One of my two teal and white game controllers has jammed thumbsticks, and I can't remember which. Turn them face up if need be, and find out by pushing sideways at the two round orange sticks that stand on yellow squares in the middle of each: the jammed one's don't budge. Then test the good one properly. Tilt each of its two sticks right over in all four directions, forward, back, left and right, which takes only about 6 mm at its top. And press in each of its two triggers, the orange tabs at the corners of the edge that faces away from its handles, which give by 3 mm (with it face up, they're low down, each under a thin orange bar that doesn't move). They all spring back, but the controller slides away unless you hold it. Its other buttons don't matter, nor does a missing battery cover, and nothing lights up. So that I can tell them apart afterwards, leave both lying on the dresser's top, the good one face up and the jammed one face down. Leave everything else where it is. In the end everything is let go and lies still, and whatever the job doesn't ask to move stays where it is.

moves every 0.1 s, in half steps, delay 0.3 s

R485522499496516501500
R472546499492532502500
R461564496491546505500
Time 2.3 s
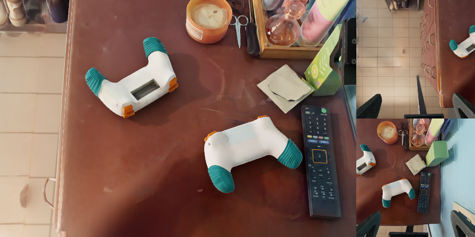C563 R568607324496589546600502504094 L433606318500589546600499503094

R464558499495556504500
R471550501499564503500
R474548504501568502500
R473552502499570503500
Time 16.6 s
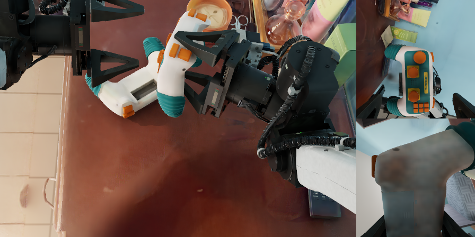C563 R510630340413507549492596472065 L499631347599511510508404527094

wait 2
L530502501499500503500
L553502502497500503500
L558502504
L554504510
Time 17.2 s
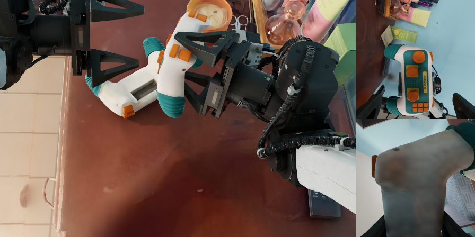C563 R510630340413508549493596472065 L499631347599511510508404527094

L539502517499494503500
L534500520501492502500
L525496517503494501500
L523494518504494501500
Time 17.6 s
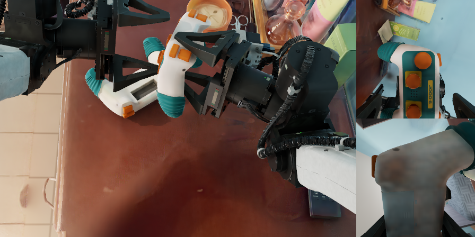C563 R510630340413508549493596472065 L509633346599512507510405529094

L518494517504494501500
L520494517504494501500
L519494515504494501500
L519494515504494501500
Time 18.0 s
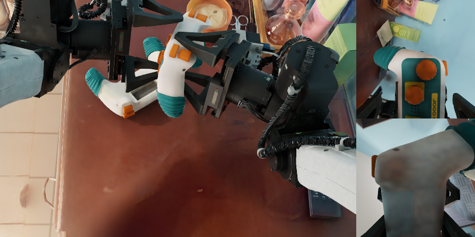C563 R510630340413508549493596472065 L513634346599513507510405530094

L519494515504496501500
L515494514504496501500
L509494514504496501500
L504494513504494501500
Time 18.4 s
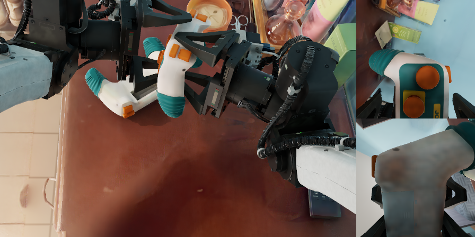C563 R510630340413508549493596472065 L516634347599513507511405530094

L502492512504494501500
L502494512
L501494510
L501492508
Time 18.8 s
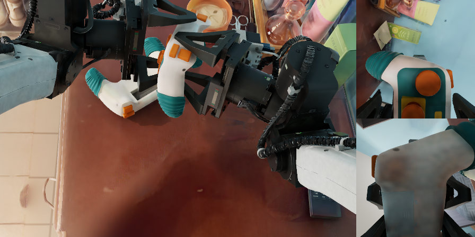C563 R510630340413508549493596472065 L517634347599514508511405530094

L502494506
L501496504
hold
hold
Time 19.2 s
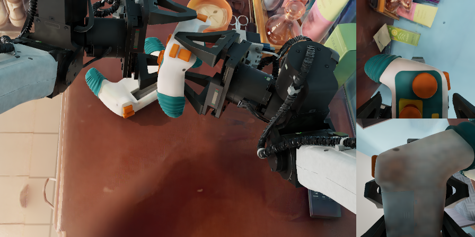C563 R510630340413508549493596472065 L517634348599514510510405529094

L500500500500502500460
L500500500500502500460
L499500498500502500473
L499500498498500501484
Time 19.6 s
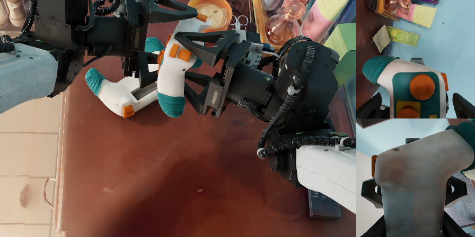C563 R510630340413508549493596472065 L517633348599514510510405528075

L499500498500500500484
L499500498500500500484
hold
hold
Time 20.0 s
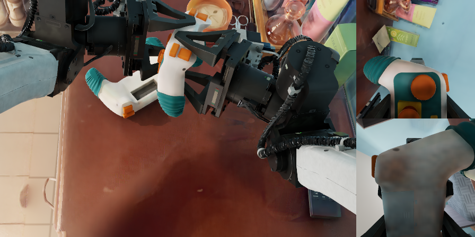C563 R510630340413507549493596473065 L517633349599514510510405528065

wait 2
R500502500500500500526
R500502500500500500526
R500504500500500500520
R500506500
R500506500
R500508500
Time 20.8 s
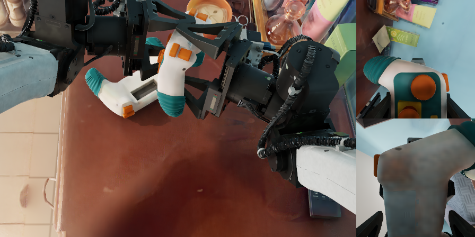C563 R510629340413507549493596474089 L517633349599514510510405528065

R500508500
R500508500
R527506485
R553504470
R557504462
R567508453496496499500 L490506482509504508490
R564516445491492499500 L483512468520506517490
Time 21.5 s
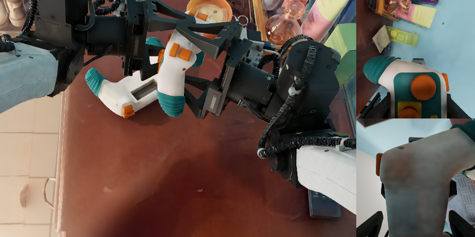C563 R512629340413506550492597475089 L517633349599514510510405528065

R554526447487490500500 L481512462523506518490
R533526458487492500500 L473502450533508523490
R507528468485490501500 L469496443542510526490
R496530476485490501500 L464500436548512531490
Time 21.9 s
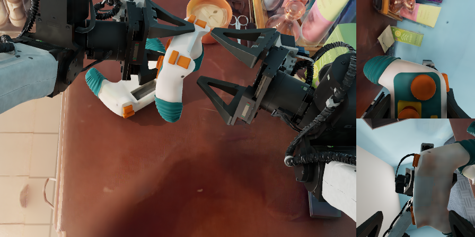C563 R525625335415504553491597479089 L516637346598519509516405525065

R498528482485492501500 L461508433548512533490
R499526484487494500500 L461516433547514535490
R499526485487496500500 L463520432545516536490
R500522487490498501500 L468520435545520536490
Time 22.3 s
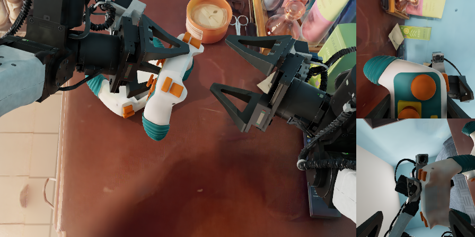C563 R526626333414504551492597478089 L513638338595530510530405505065

R499514492492498501500 L473520435543522534490
R501506496 L482520437541526535490
L484522438540528533490
R503496501 L490522442538530532490
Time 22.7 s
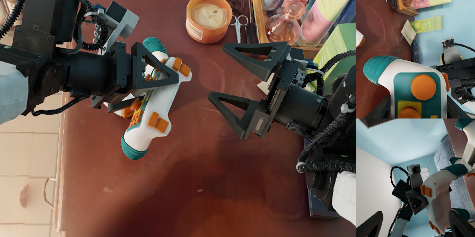C563 R525629331413507548492596473089 L508642329588547511548415480065

R503496501 L490524444538532532490
R501496502 L494524449536534533490
R501496502 L495524451536536533490
L498524454533538531490
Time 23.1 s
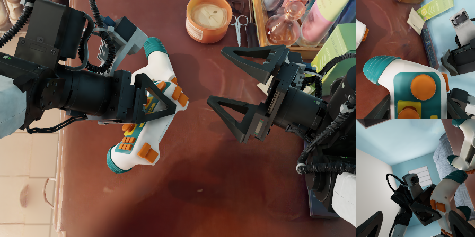C563 R525629331412507548492596472089 L507646322581558510556427461065

L500524456531538532490
L501524458529538532490
L502522461529538532490
L502522466529538532490
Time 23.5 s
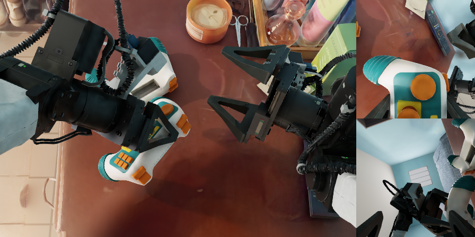C563 R525629331412507548492596472089 L508651316572569506558444441065

L501522470531538532490
L501522472531538532490
L501522472530538534490
L498530475530536534490
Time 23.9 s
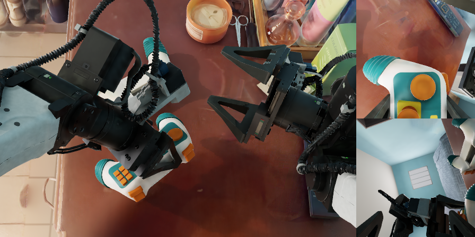C563 R525629331412507548492596472089 L510656310561579504553463423065

L496536482527532531490
L491532492521522525490
L486536496515516520490
L487536500512512517490
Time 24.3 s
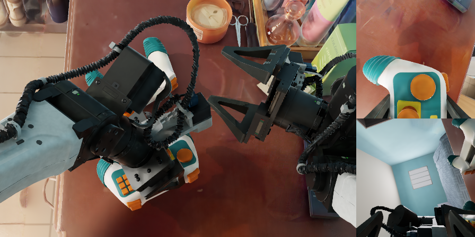C563 R525629331412507548492596472089 L512660306550587506541483410065

L490534501511510513490
L495530504511508509490
L497526505511508507490
L499526504511508507490
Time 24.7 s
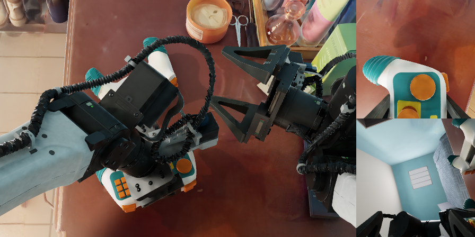C563 R525629331412507548492596472089 L511664305542590508536492407065

L500524506511508507490
L499520504508506506490
L497514505506504504490
L499510504505504503490
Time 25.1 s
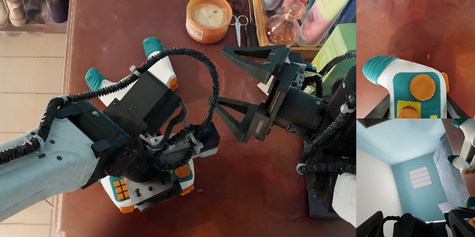C563 R525629331412507548492596472089 L510668305540591511532497405065

L499508503
L498508501
L498508501
L498506501
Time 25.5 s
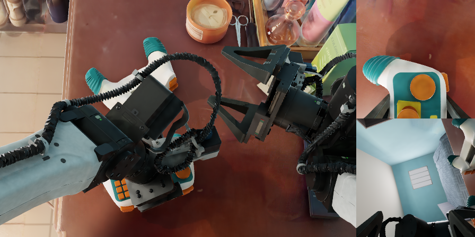C563 R525629331412507548492596472089 L511668306539591513532499405065

L498504501
hold
hold
L500506500
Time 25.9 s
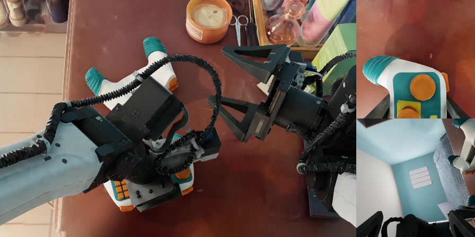C563 R525629331412507548492596472089 L510669306539591513531500405065

L500512500
L500518500
L500520500
L503518501
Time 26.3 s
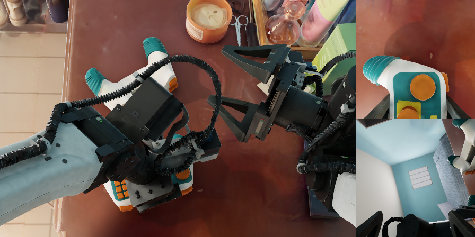C563 R525629331412507548492596472089 L510670306538591513530500405065

L503516503
L503510503
L500500500
L500500500
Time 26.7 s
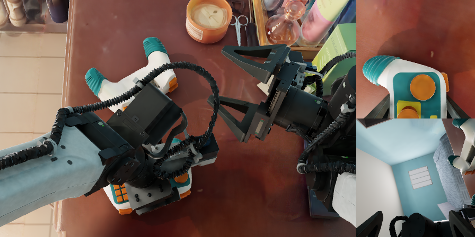C563 R525629331412507548492596472089 L510673306539591513530501405065

hold
hold
R508500499506506487500 L500500500500500500526
R517502501512512473500 L500500500500500500526
R525504500515518462500 L500500500500500500520
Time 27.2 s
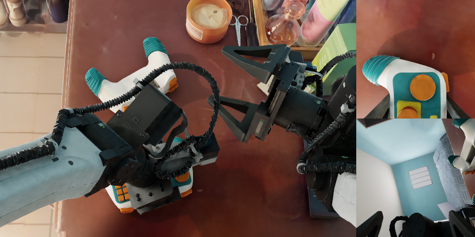C563 R525629331412507548492596472089 L510673306539591513530501405065

R527516500510520455500
R527536498504518453500 L485474494
R526546496498514454500 L474446490
R522548495494510462500 L471436488
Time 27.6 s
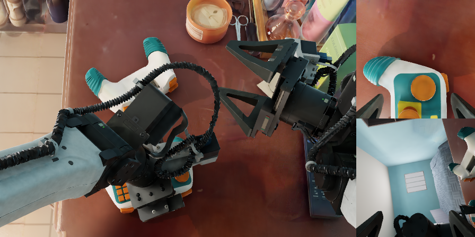C563 R528624331417512555505599486089 L511673306539591514530501405090

R521542493494508462500 L467414488
R521536493495506459500 L461408491
R517526494496504463500 L459418490
R518524492497500459500 L468444487479462494494
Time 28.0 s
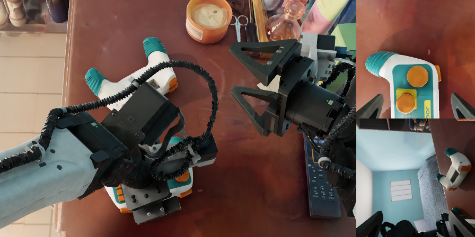C563 R531627331425526561524596488089 L509667304539591514529502404090

R520528489498500454500 L479470486461428490494
R521528487496496449500 L486484488448398483500
R521528487495494445500 L489482493443380481500
R518528484492488444500 L492480496442370477500
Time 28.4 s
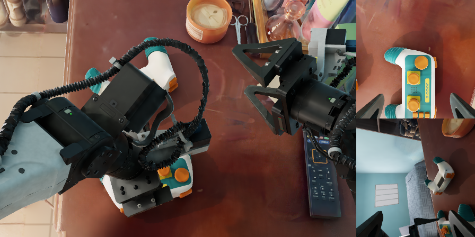C563 R535627332433538564542590490089 L505659304539591515539499408084

R518534484490486444500 L495480497439366476500
R518544484486484444500 L496480499439364476500
R519548481482482445500 L496480499439364476500
R517544482482480445500 L496480499439362476500
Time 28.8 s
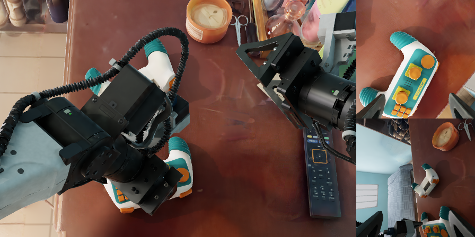C563 R538625332444551565564577495089 L504659303537592514580475446084

R519538481482478445500 L496480499439362476500
R519538481481474447500 L496476499458400495500
R518538479479472448500 L498472501475440514500
R518538479477470449500 L499472503489472531500
